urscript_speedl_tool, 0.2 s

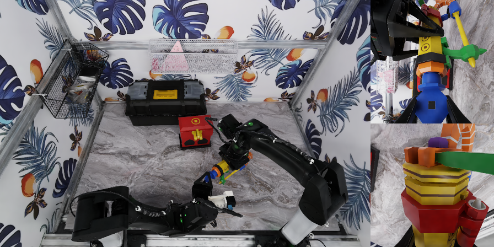R 167 745 391, -12 99 6, 58 12 -81, 41. L 81 737 326, 31 19 93, 8 97 -23, 35. Camera 900, 0 78 63, 100 0 0

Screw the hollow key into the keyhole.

speedl(in_tool([0.018, -0.014, -0.006, 0.06, 0.08, 0.02]), a=5) # right
rq_move(255) # right
speedl(in_tool([-0.001, -0.007, -0.006, 0.04, 0.01, 0.01]), a=5) # left
rq_move(124) # left
